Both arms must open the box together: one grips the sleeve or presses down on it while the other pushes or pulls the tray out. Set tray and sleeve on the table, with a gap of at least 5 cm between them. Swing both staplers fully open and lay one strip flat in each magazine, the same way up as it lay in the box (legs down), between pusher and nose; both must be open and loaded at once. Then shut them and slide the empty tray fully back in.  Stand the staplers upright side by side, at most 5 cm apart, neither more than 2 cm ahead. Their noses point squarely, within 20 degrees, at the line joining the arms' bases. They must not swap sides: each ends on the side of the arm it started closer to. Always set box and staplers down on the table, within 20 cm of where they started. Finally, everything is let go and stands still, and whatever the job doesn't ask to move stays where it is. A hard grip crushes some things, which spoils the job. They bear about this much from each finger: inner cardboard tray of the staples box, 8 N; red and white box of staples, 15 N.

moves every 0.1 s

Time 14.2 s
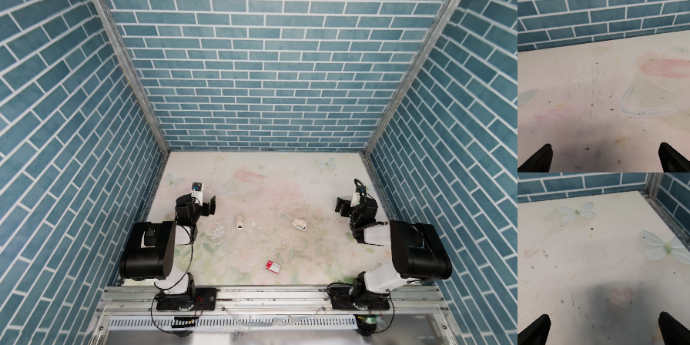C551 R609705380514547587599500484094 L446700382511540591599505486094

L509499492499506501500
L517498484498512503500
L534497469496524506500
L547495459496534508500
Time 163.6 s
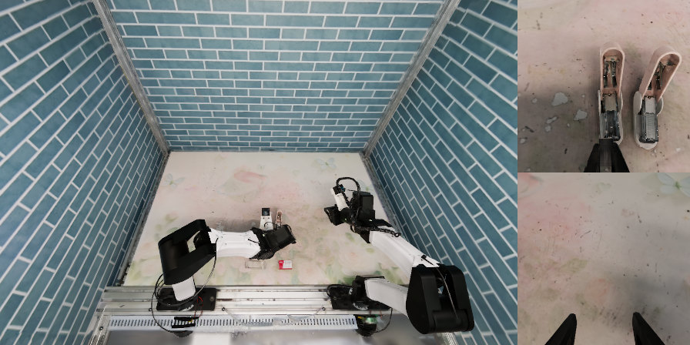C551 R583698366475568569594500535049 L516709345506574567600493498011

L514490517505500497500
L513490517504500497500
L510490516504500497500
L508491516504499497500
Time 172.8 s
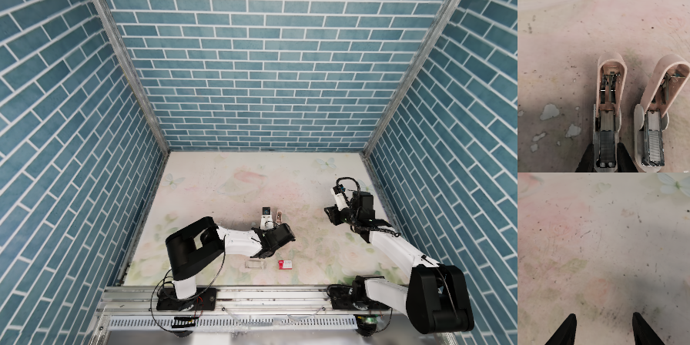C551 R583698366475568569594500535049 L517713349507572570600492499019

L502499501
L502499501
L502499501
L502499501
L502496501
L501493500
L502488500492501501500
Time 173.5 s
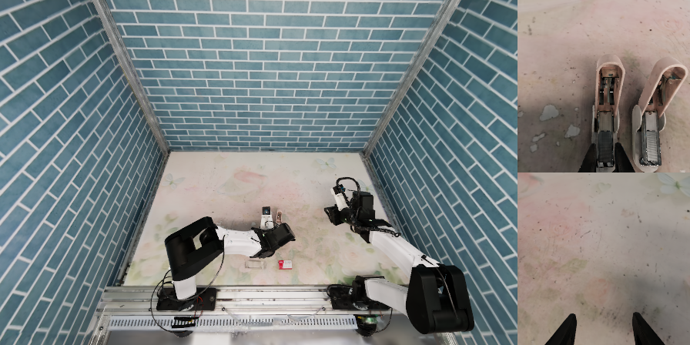C551 R583698366475568569594500535049 L517712349508571570600491499017

L503485500484501503500
L507484499475502504500
L505487498469502506500
L501496492463504509500
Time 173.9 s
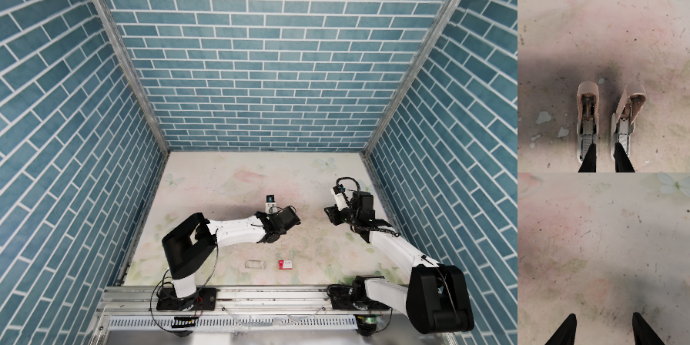C551 R583698366475568569594500535049 L522701353510581557599488500017

L500507487460505512500
L497516483461506513500
L495517480463506513500
L493515479469505511500
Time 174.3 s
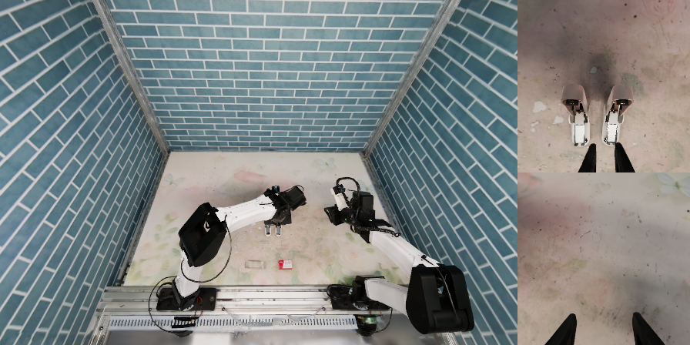C551 R583698366475568569594500535049 L525700354506594534600493501017

L494513481475505509500
L492513483481504507500
L492512486486503506500
L492511490490502505500
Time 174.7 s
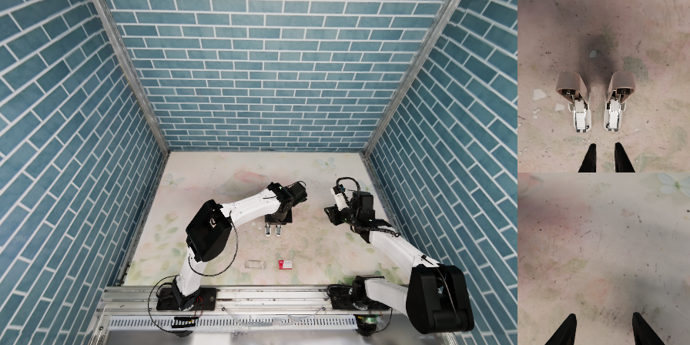C551 R583698366475568569594500535049 L525700351503598519600498498017

L494510493492501504500
L496510495493501503500
L497510496494501503500
L497509497495501502500
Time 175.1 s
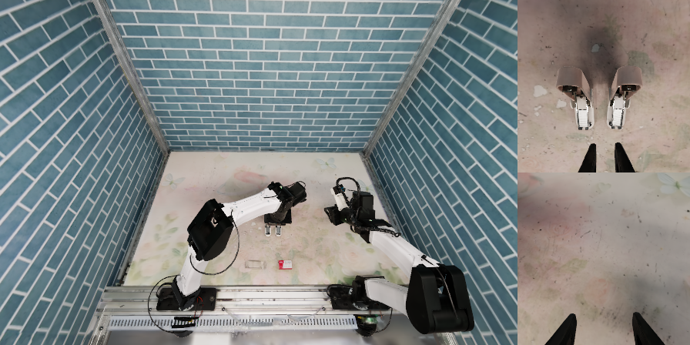C551 R583698366475568569594500535049 L524702351501599515600499498017

L498506497497500502500
L499502498
hold
hold
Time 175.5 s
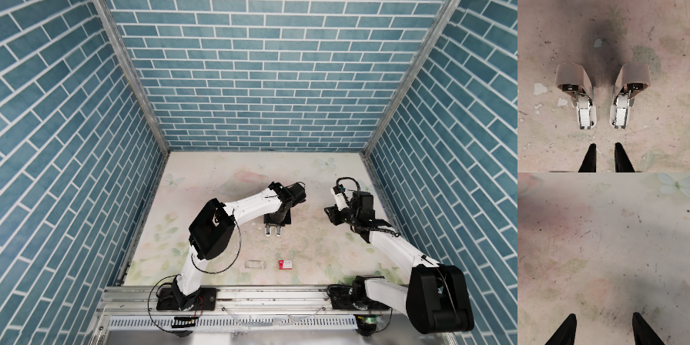C551 R583698366475568569594500535049 L524703350500599513600501497017

hold
R493493497500502500500 L502494505499500498492
R487486494501503500500 L503488510498501496492
R477481488502506500500 L506486521498501493494
R472478485503509501500 L506488529497502492500
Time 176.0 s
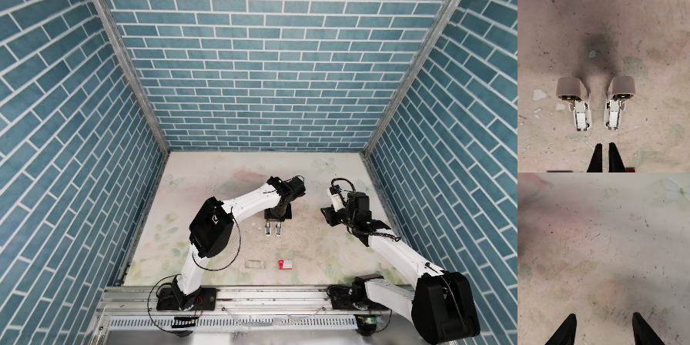C551 R576694363474567570593499536049 L525699355505599512600495498006

R475481486502511501500 L506493528496502492500
R477488485501514501500 L507498528495504492500
R478492486501517500500 L508501527495504492500
R479493487502517501500 L510501525495505492500
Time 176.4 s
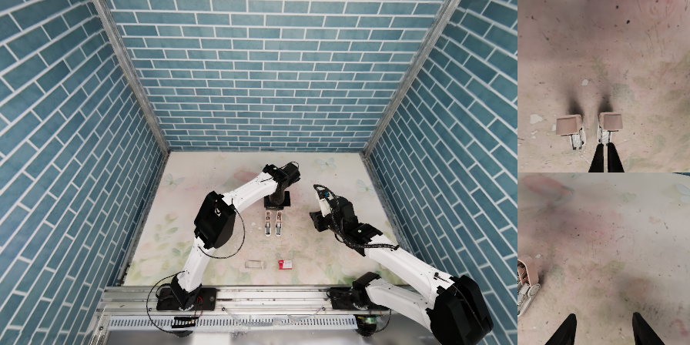C551 R563692356476566571594498533049 L527698366513599508599487498005

R480494489504518501492 L509503522496504492500
R481497490505520501492 L508505518496504493500
R482499491505519501495 L507506514497504493500
R480502491506519501500 L507507510498503494500
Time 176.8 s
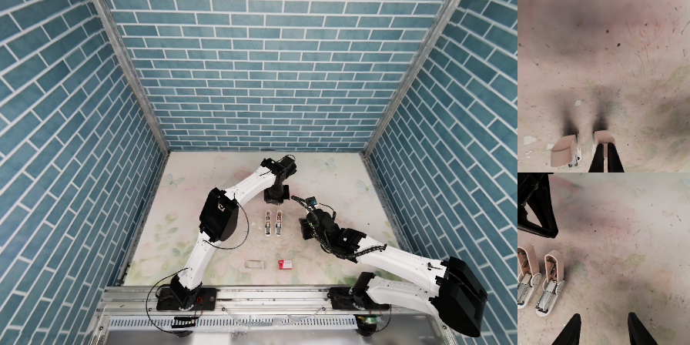C551 R552694350482565574597497526041 L528700372518598504598482497005

R481503492507520502500 L506508506498503495500
R482504494507519502500 L507507505499502495500
R481506493508518503500 L507505504500502496500
R481508494509518503500 L506502504501501496500
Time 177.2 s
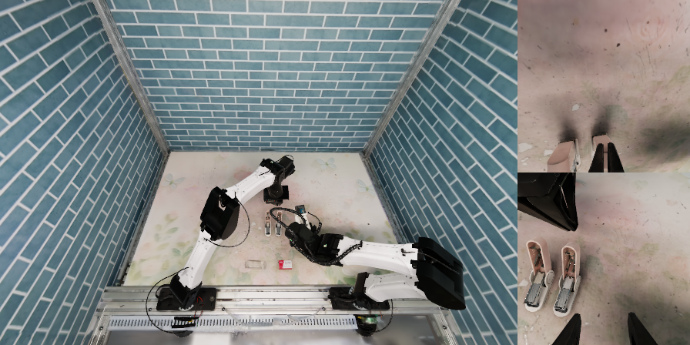C551 R543699345491563577599495516041 L529702372521598502598479496005

R481509493509516503500 L504501504502501497500
R481512493509515503500 L504501503501501497500
R483512495509515504500 L502501503
R485512495508513503500 L502501502
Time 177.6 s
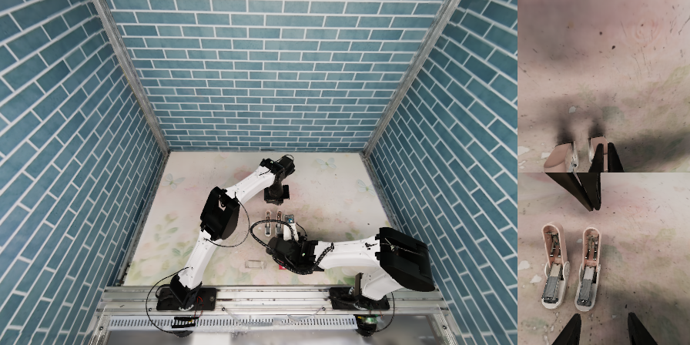C551 R533706341497561579600496507041 L530702373523597502597478495005

R493507498507511502500 L501501501
R497505499507510501500
R499504500507509500500
R499507499507507498500
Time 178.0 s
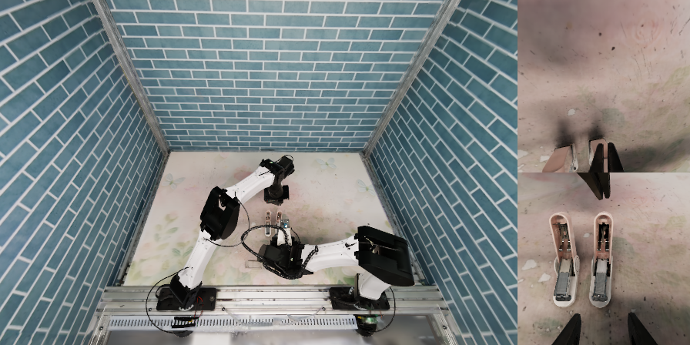C551 R529710340499559581600500501041 L530703373523597502597477495005

R501506499506506497500
R502504500506506497500
R503500502506505498500
R504500502506504497500
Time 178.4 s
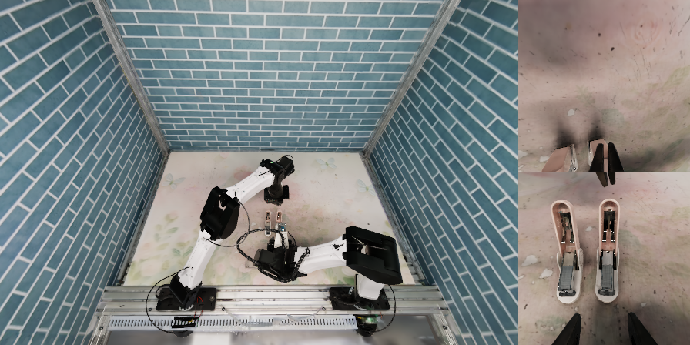C551 R527713339501558581600500498041 L530703373523597502597477495005

R505501501505504496500
R504503501505504496500
R503503500505504496500
R505501501505503496500
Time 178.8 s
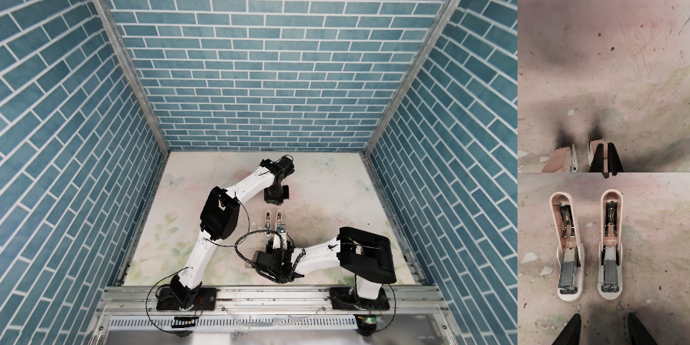C551 R526715338502558581600501497041 L530703373523597502597477495005

R507498502505503496500
R508496502506503496500
R508496503506503495500
R508496503505502495500
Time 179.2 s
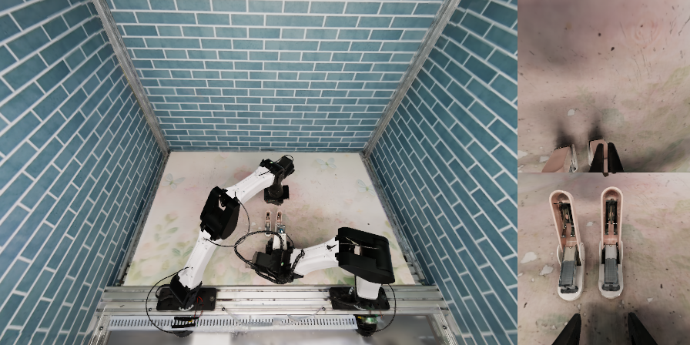C551 R526715338502558582600501496041 L530703373523597502597477495005

R508496503505502495500
R507496502504502496500
R505498501503501496500
R503499501502501498500
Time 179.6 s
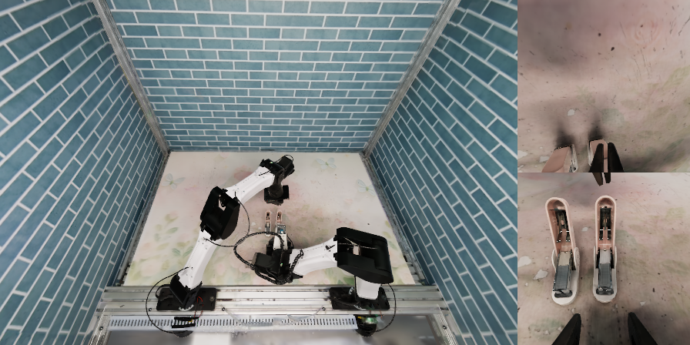C551 R527714339505555584600498495041 L530703373523597502597477495005

hold
hold
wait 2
R500502507501500500500 L500502500
R499503514503500500500 L500504499
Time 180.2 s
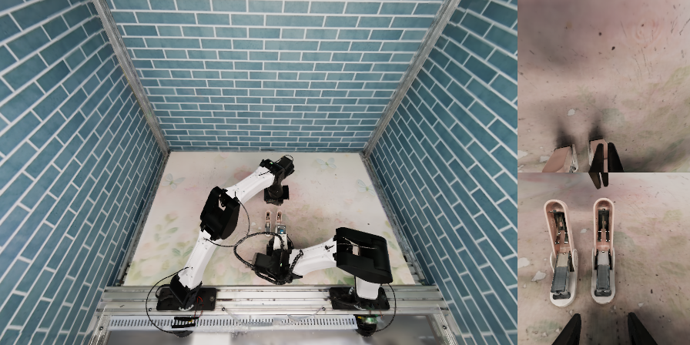C551 R528714339506554584600497494041 L530703373523597502597477495005

R500505521505500500500 L500506499
R501506525507500499500 L502505500
R502509519505499499500 L504504502
R500509513504498500500 L505504503503500499500
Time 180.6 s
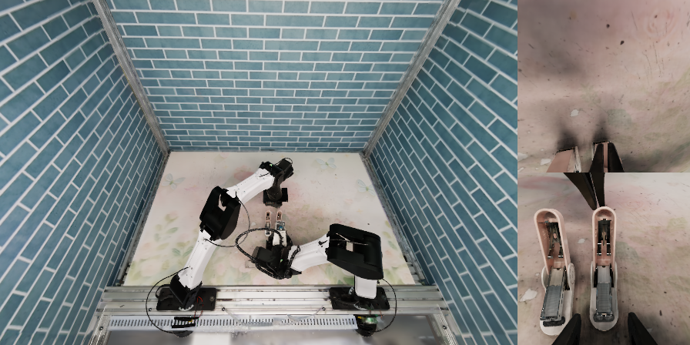C551 R528717345507550587600497493041 L529706372522598500597478495005

R499508509 L505502503503500499500
R499507507 L504500503
R500506506 L503498503
R502505505 L503497503
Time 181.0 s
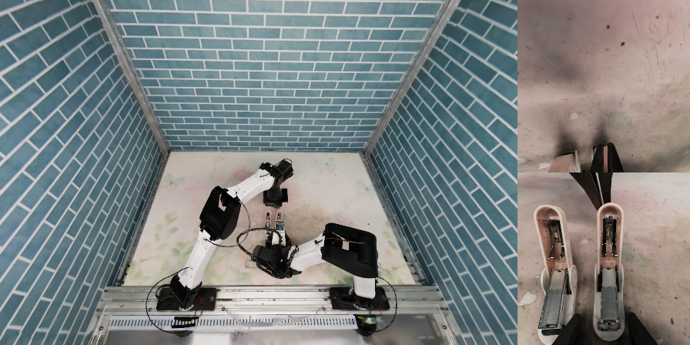C551 R527718347506548587600498495041 L529707372522598501597478495005

R503504503 L503497503
R503503502 L503497503
R503503502 L503498502
R503503502 L502498502
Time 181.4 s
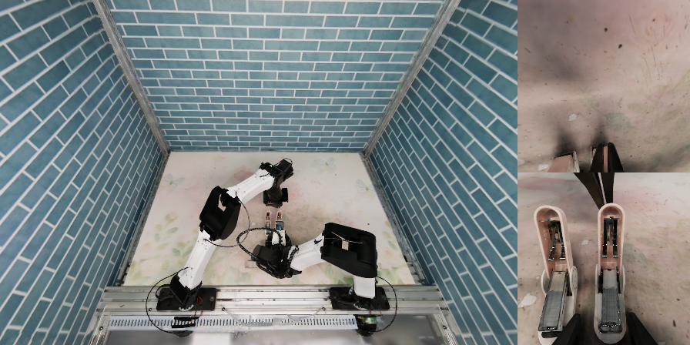C551 R527719347505548588600498495041 L529707373523597501597477495005

R503503502499500499492 L501499496
R503503501499500499492 L501501491
R502503500499500500484 L500500486
R501502499499500500484 L501499484
